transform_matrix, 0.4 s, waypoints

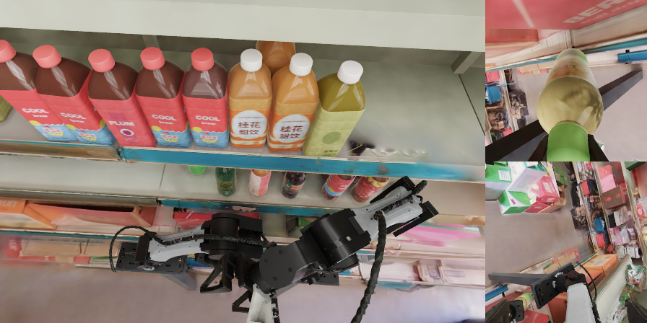R -111 -11 636, -36 77 -53, 26 63 73, 91. L 59 114 175, 28 61 -74, -11 -74 -66, 28. Camera -146 -45 1236, 49 2 -87, 6 -100 1
right matrix: -0.896 0.262 -0.358 -0.111 -0.124 0.626 0.770 -0.011 0.425 0.735 -0.529 0.636; gripper: 0.091
left matrix: 0.952 -0.114 0.284 0.059 -0.271 -0.743 0.612 0.114 0.141 -0.660 -0.738 0.175; gripper: 0.028

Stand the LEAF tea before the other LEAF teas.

right matrix: -0.992 -0.109 -0.063 -0.103 -0.126 0.849 0.513 -0.021 -0.002 0.517 -0.856 0.531
left matrix: 1.000 -0.007 -0.017 0.041 -0.002 -0.964 0.266 0.054 -0.018 -0.266 -0.964 0.220; gripper: 0.000
